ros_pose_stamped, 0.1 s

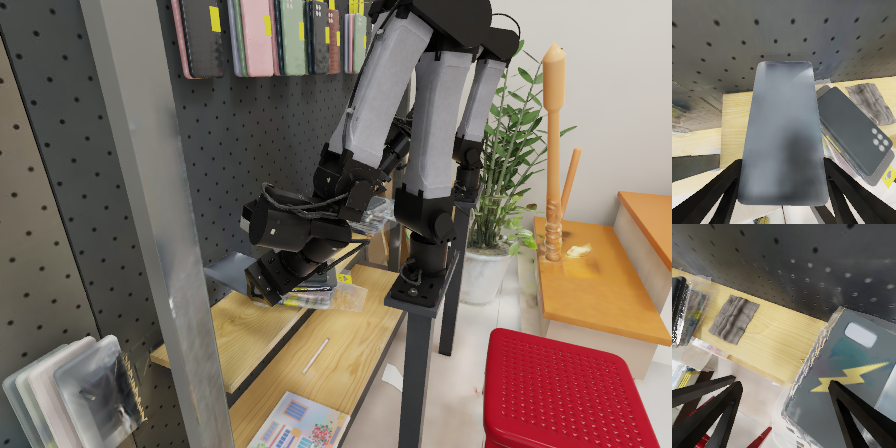R 257 -83 137, 56 30 -77, 40 -92 -7, 91. L 231 380 125, 71 -17 -68, -17 -98 7, 81. Camera -101 809 448, 40 -83 -39, -90 -43 -1
right_pose: {position: {x: 0.2570, y: -0.0833, z: 0.1371}, orientation: {x: -0.924, y: -0.179, z: -0.324, w: 0.102}}
right_gripper: {position: 0.0915}
left_pose: {position: {x: 0.2309, y: 0.3802, z: 0.1246}, orientation: {x: 0.914, y: -0.063, z: 0.395, w: 0.064}}
left_gripper: {position: 0.0813}

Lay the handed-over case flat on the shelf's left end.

right_pose: {position: {x: 0.2628, y: -0.1059, z: 0.1424}, orientation: {x: -0.925, y: -0.049, z: -0.371, w: 0.061}}
right_gripper: {position: 0.0920}
left_pose: {position: {x: 0.2372, y: 0.4100, z: 0.0951}, orientation: {x: 0.912, y: 0.003, z: 0.411, w: 0.004}}
left_gripper: {position: 0.0702}
